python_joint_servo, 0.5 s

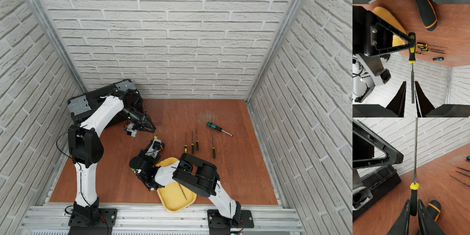R joints 69 124 64 42 73 41, 323 61 118, 99 -10 -11, -14 -91 -40, 15. L joints -18 123 117 -87 54 -106, 349 54 201, -28 -76 -59, 95 -13 -28, 18. Camera -112 -55 888, 62 -1 -79, 1 -100 1
right.servo_j([1.196, 2.158, 1.120, 0.736, 1.276, 0.710])
right.gripper.move(0.015)
left.servo_j([-0.309, 2.146, 2.044, -1.515, 0.936, -1.855])
left.gripper.move(0.018)

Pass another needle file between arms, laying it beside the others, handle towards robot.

right.servo_j([1.064, 1.576, 0.877, -0.139, 0.847, 1.040])
right.gripper.move(0.000)
left.servo_j([-0.332, 2.143, 2.061, -1.552, 0.852, -1.818])
